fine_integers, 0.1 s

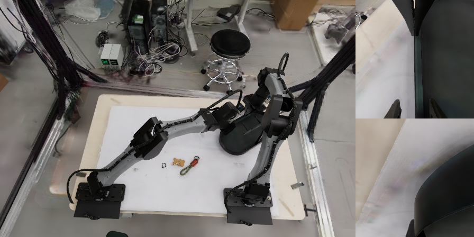R 387 -341 50, -19 24 -95, -84 -54 3, 2. L 332 -255 51, 39 -57 -73, -83 -56 0, 34. Camera -159 -2 933, 50 0 -87, 3 -100 2
38749,-34057,4991,-26184,14439,4321,186,33154,-25532,5111,23289,-12354,9259,3355

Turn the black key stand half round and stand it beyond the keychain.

38769,-34030,4984,-26167,14432,4319,0,33154,-25532,5111,23273,-12357,9259,0
